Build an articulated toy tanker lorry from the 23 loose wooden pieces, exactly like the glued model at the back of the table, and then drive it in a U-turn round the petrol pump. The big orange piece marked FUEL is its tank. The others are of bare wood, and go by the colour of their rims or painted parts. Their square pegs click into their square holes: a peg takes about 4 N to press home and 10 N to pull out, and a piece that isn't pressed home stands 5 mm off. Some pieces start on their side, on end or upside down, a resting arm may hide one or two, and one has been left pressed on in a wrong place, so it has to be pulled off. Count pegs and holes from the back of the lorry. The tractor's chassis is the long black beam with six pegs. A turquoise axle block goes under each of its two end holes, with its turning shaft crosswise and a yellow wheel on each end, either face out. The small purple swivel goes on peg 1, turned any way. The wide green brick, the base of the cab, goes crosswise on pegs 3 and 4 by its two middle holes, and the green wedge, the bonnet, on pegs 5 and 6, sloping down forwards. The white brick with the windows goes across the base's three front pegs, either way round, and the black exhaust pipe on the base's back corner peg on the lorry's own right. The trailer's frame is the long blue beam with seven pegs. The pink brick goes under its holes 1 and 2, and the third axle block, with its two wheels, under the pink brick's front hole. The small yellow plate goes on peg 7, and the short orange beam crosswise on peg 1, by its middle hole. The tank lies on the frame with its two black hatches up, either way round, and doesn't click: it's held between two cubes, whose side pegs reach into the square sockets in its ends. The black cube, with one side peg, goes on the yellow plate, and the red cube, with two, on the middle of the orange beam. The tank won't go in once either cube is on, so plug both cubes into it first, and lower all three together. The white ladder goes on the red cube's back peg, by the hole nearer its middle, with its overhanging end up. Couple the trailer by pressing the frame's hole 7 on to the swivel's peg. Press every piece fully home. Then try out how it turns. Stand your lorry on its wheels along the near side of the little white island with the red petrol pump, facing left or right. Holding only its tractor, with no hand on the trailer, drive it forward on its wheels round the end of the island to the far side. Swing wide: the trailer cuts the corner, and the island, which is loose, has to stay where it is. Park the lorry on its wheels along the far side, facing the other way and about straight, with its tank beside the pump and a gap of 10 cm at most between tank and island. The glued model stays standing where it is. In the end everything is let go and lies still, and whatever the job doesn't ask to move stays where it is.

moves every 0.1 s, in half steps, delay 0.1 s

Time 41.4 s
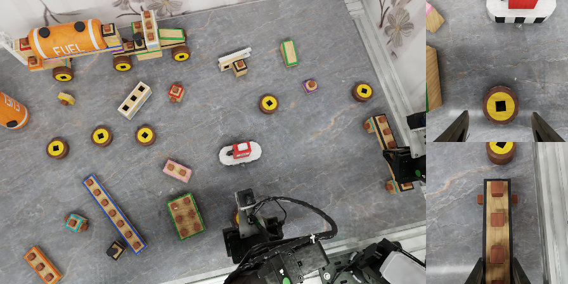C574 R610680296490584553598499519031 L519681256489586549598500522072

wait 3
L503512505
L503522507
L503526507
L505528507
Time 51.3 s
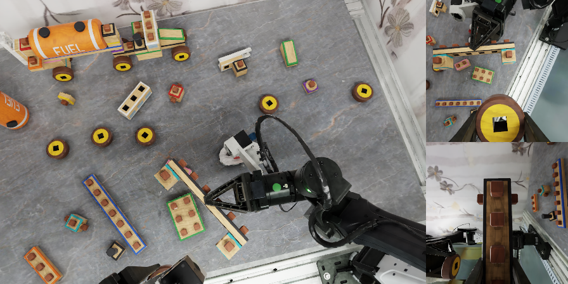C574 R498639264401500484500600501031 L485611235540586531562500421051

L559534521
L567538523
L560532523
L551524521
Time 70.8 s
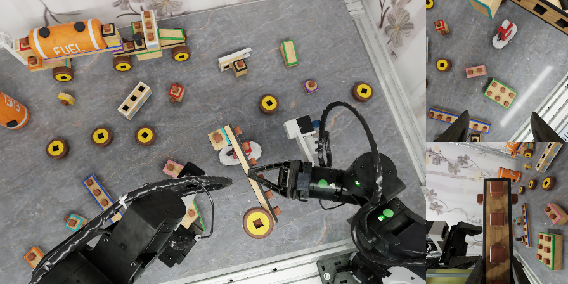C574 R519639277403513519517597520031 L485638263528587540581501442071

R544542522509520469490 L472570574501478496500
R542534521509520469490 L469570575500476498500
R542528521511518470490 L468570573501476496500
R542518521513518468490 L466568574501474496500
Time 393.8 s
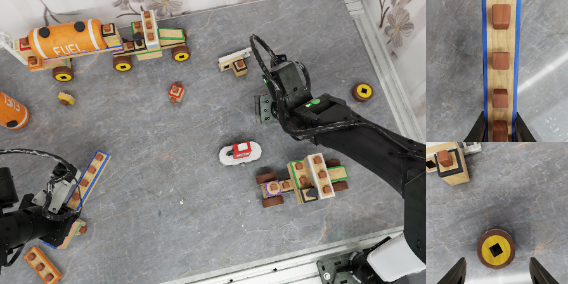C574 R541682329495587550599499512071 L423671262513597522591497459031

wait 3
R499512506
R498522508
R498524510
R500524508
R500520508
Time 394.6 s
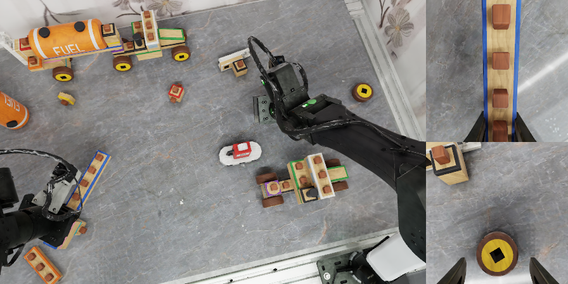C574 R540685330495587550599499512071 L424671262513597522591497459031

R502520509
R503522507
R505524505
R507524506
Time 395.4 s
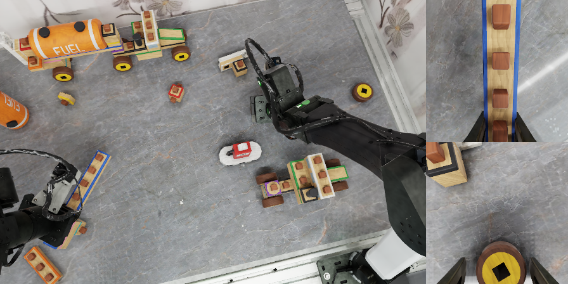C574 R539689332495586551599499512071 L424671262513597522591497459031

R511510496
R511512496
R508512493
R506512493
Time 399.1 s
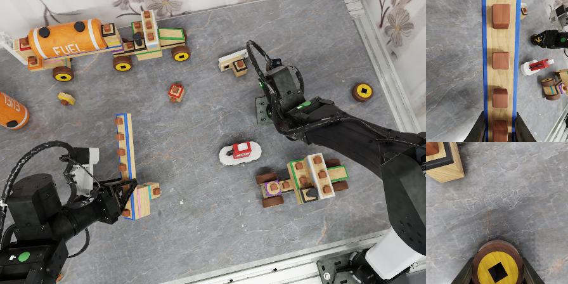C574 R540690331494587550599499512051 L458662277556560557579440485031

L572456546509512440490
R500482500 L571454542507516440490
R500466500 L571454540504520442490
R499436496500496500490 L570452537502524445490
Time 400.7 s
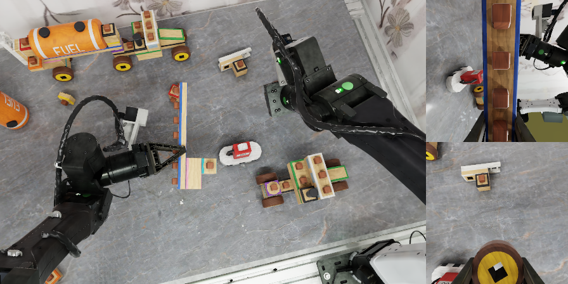C574 R539658325488587548596499527051 L486656292595514529518402489031

R476414450500474500490 L550466523498528481490
R478426460502480500490 L539474517499524485490
R479426455503480503490 L538480512497524487490
R479430446502478500490 L538480514494524489490
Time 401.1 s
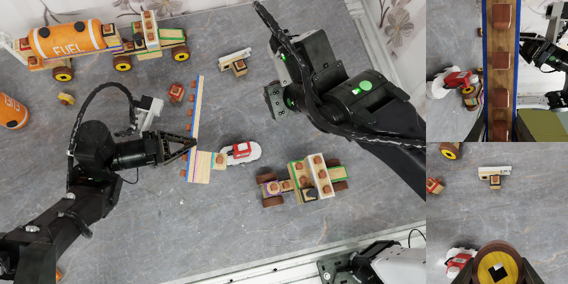C574 R536648320484587546594499535051 L492653295598508518509401492031

R475422437502474500490 L545478520494526489490
R478430452503478503490 L536482514498520491490
R477434446503480503490 L532484511497520493490
R477442438502480502490 L532486511497518493490
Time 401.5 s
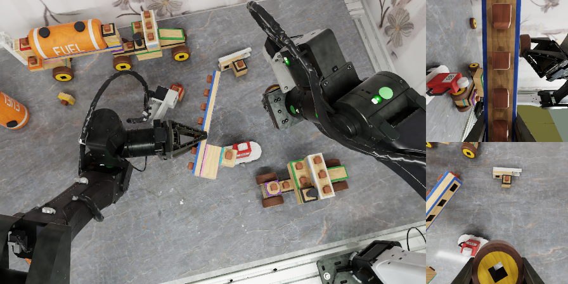C574 R534638313479587545590499544051 L497651297600504509504400497031

R471436426502476500490 L539486519497520493490
R478444442503482503490 L532492513497516495490
R480448439503484503490 L530492513497514495490
R478456430502484502490 L528492512499512496490
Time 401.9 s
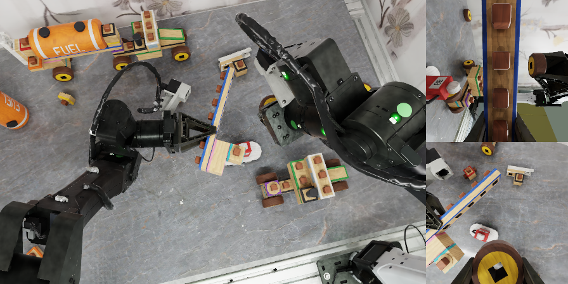C574 R530631304475587542585499553051 L502650299600502501502400500031

R474458423502482502490 L529492517499512496490
R472466422503484503490 L522496511500510498490
R478478430505490503490 L515498507502508498490
R482488441503494503490 L507500506504504499490
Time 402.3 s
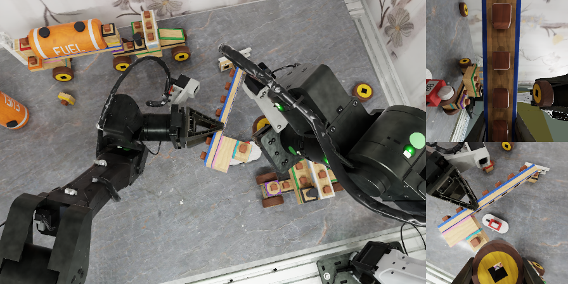C574 R525627293470588538578499563051 L506648301600501496501400502031

R493496464 L505504505
R498512479 L505504505
R499522487502504500490 L505504505
R497524487503500503490 L505504505
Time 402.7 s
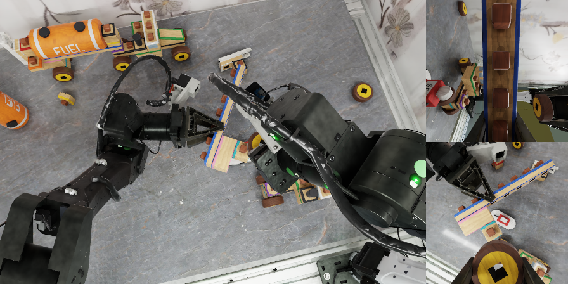C574 R523628286470588537576499565051 L506648301600501496501400502031

R490514492507500506490 L503502505
R488502497509500508490 L502500500
R485500501509500508490
R489502504509502508490
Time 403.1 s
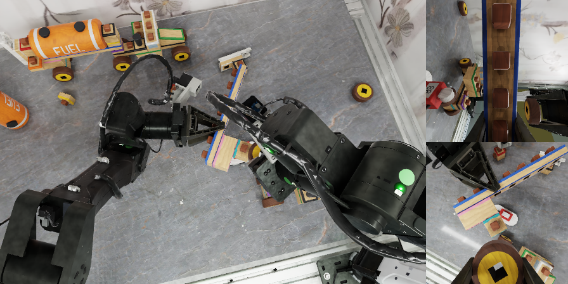C574 R524632284471589535575499566051 L506649301600501495501400501031

R491506504507502508490
R491506504507502508490
R489500504507502508490
R489494504507502508490
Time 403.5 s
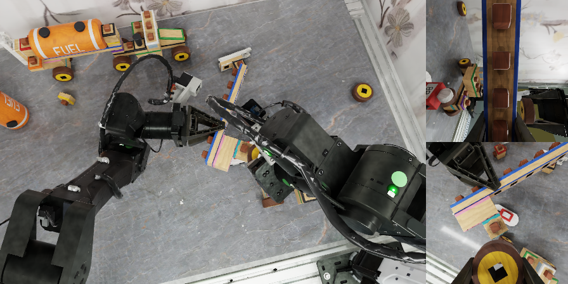C574 R524635284470589536575499566051 L506649301600500495500400500031

R491490504507502508490
R491490504507502508490
R491490502507502506490
R493490503507502506490
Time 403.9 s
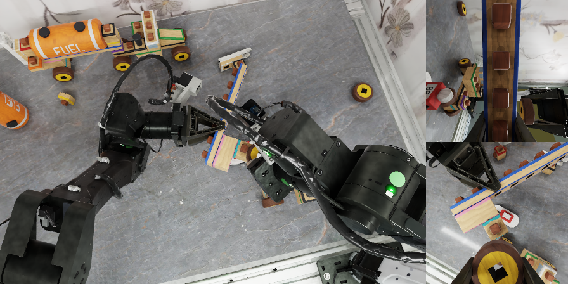C574 R523635284470588536575499566051 L506649301600500495500400500031

R493492503505502505490
R497494503
R497498503
hold
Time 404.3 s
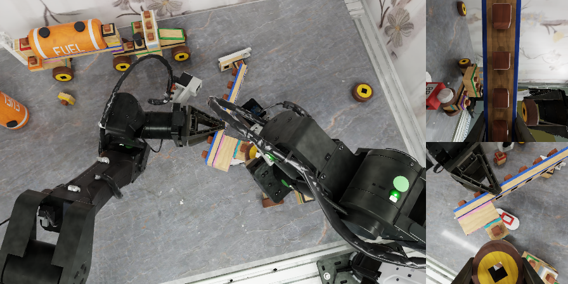C574 R523634284468587538576499565051 L506649301600500495500400500031

hold
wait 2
R495508505
R487514514
R481518521500502498490
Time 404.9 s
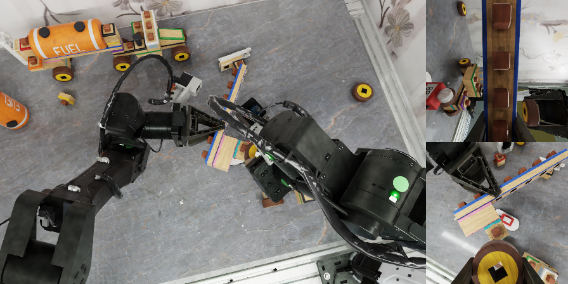C574 R522634285467586539576499565051 L506649301600500495500400500031

R478522524
R483522523
R485518521
R488514520
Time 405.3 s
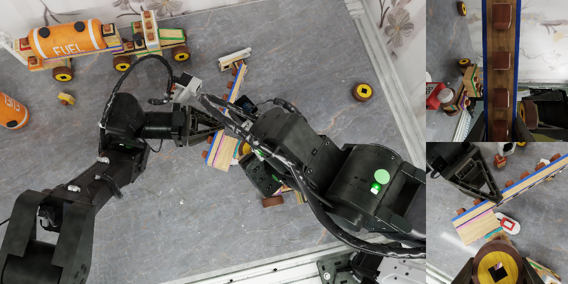C574 R520636287468586539576499565051 L506649301600500495500400500031

R488516520500502498490
R490516520
R490516520
R494514517
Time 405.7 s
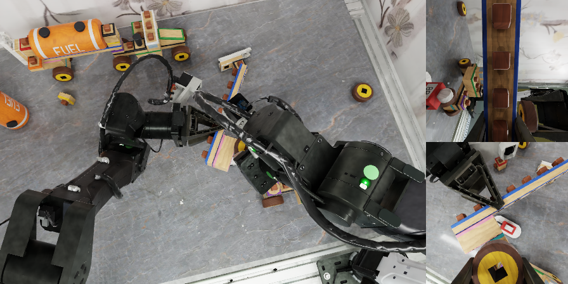C574 R518637288468586540576499565051 L506649301600500495500400500031

R497512514
R499510512
R500510510
R500510510
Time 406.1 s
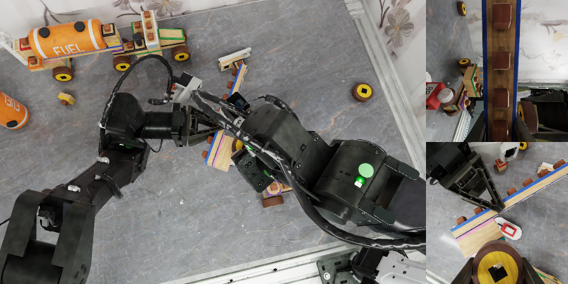C574 R517637289467586540576499565051 L506649301600500495500400500031

R500508508
R501504506
hold
hold
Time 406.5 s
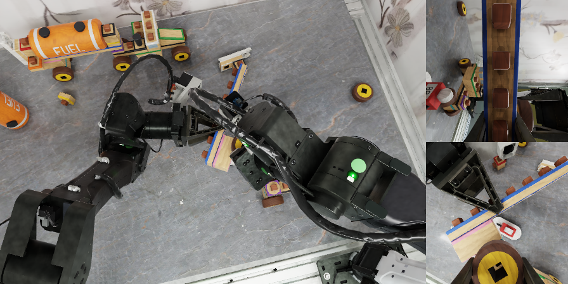C574 R517639290469587539577498564051 L506649301600500495500400500031

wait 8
R500498502
R500502502
hold
R498504500
R498508500
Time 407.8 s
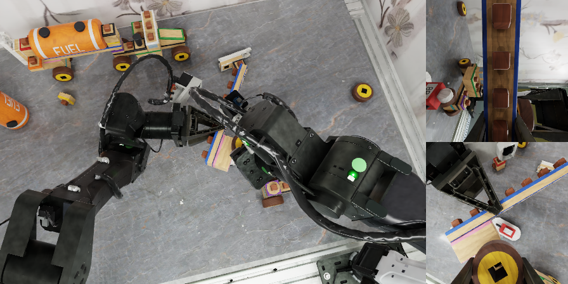C574 R517639290469586540577498564051 L506649301600500495500400500031

R500510498498500498490
R500514498
R502516498
R502514498
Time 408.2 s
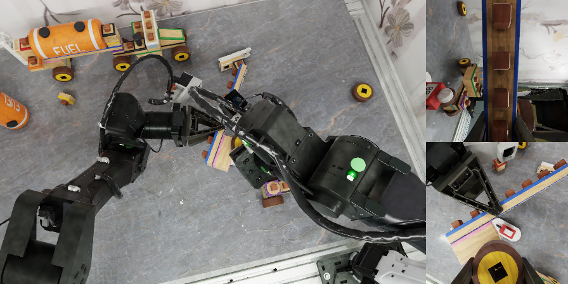C574 R517639290468586540577498564051 L506649301600500495500400500031

R503514497
R503514497
R503514497
R503514497
R505512497
R503508497
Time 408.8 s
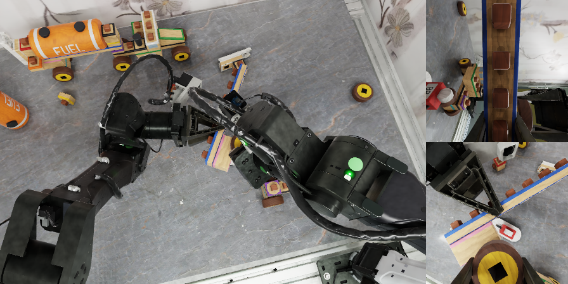C574 R517640291469586540577498564051 L506649301600500495500400501031

R503508497
R505506497
R505506497
R505506497
R505506497
R505506497
R505506497
R505506497
R505506497
R505504497
R505504497
R505504497
R505504497
R505498495
R505492495500500500490
R505486495
R505482495502500502490
R505482497
R505482497
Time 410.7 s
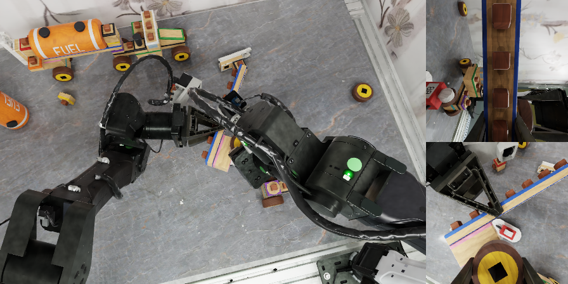C574 R517640291469586540577498564051 L506649301600500495501400501031

R505484497
R502484498
R500480502
R497478503505502507490
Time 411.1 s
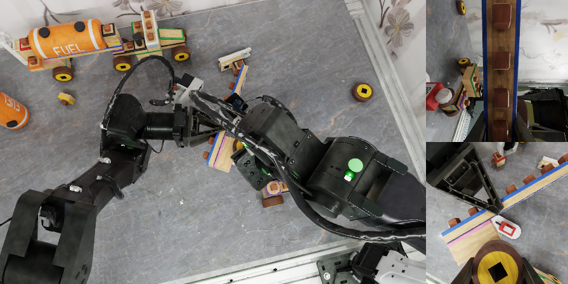C574 R518641290470587539576498564051 L507648301600500495500400500031

R495478503505500507490
R495478503505500505490
R495478503505500505490
R495478503505500505490
R497480505505502505490
R497484505503502505490 L498502502
R495492505 L499502504
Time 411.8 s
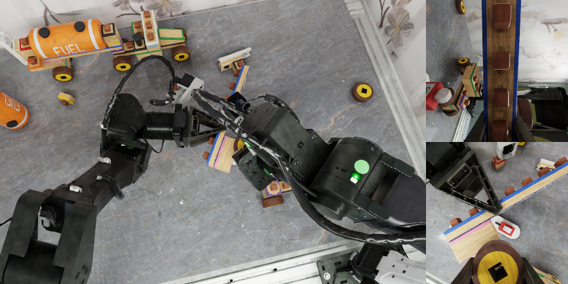C574 R518639290469586540577498564051 L507648300600500494500400500031

R493498505 L499502504
R493502503 L499500504
R493502503 L499500504
R493502503
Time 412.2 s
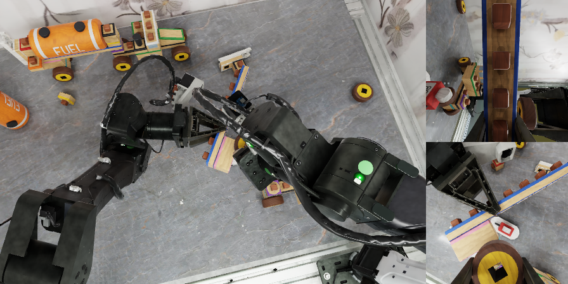C574 R518638290469586540577497564051 L507649300600500494500400501031

R493502503
R493502503
R494502501
R496502499
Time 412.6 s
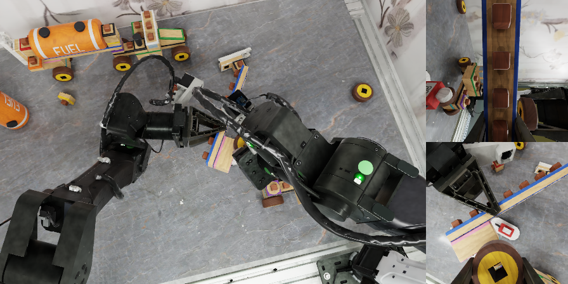C574 R518638290468586541577498564051 L507649301600500494500400501031

R496504499
R498504500
R498504500
R498504500
R498504498
hold
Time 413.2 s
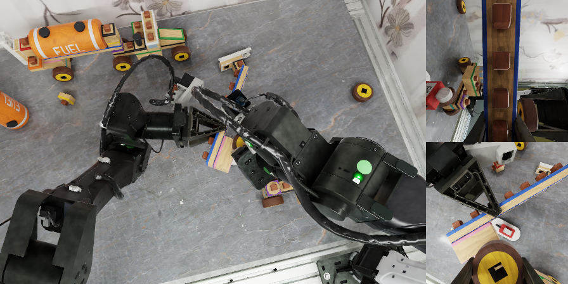C574 R517638290468586541577498564051 L507649301600500494500400501031

hold
hold
R499502496500498500490
R500502492
R499502494
R501502494
R501502494
R501502494
R501502494
R501502494
R501502494
R501502494
R501502494
R501500496
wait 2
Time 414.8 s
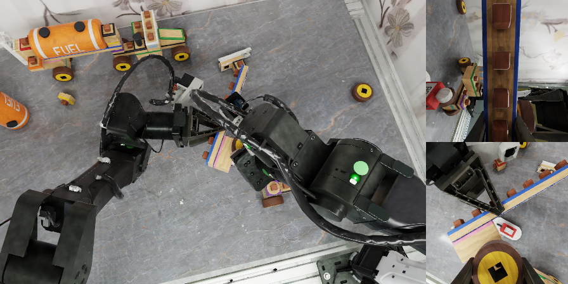C574 R517639289468586540576498564051 L507649301600500494500400501031

hold
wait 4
R504504501
R503506503
R503506503500500498490
